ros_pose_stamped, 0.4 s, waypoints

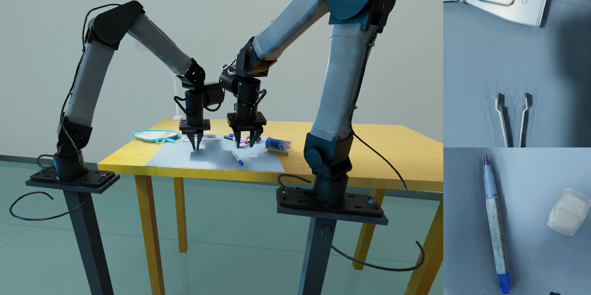R 208 -112 64, 22 6 -97, 32 -95 2, 39. L 286 64 14, 14 5 -99, 25 -97 -1, 9. Camera -464 -164 307, 92 17 -36, 18 -98 0
right_pose: {position: {x: 0.2081, y: -0.1125, z: 0.0636}, orientation: {x: -0.980, y: -0.163, z: -0.114, w: 0.009}}
right_gripper: {position: 0.0386}
left_pose: {position: {x: 0.2863, y: 0.0644, z: 0.0140}, orientation: {x: -0.989, y: -0.125, z: -0.071, w: 0.014}}
left_gripper: {position: 0.0087}

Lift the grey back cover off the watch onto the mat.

right_pose: {position: {x: 0.2061, y: -0.0999, z: 0.0752}, orientation: {x: -0.967, y: -0.198, z: -0.160, w: 0.033}}
right_gripper: {position: 0.0377}
left_pose: {position: {x: 0.2864, y: 0.0643, z: 0.0140}, orientation: {x: -0.989, y: -0.125, z: -0.072, w: 0.013}}
left_gripper: {position: 0.0084}
